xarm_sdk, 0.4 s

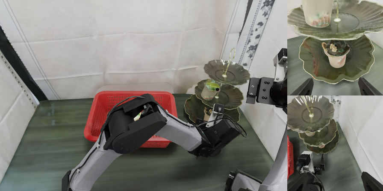R 177 -324 318, 67 -20 -71, -29 -96 0, 92. L 274 -240 88, 86 -31 -40, -36 -93 -4, 75. Camera -236 34 679, 76 -1 -65, -1 -100 0
right.set_servo_cartesian([177.0, -323.8, 318.1, 179.9, -44.7, -16.6])
right.set_gripper_position(850)
left.set_servo_cartesian([274.2, -240.1, 87.7, -174.9, -66.6, -25.6])
left.set_gripper_position(692)

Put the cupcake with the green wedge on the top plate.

right.set_servo_cartesian([177.0, -323.8, 318.0, 179.9, -44.7, -16.6])
left.set_servo_cartesian([244.4, -173.5, 134.0, -173.6, -66.0, -19.5])
left.set_gripper_position(700)
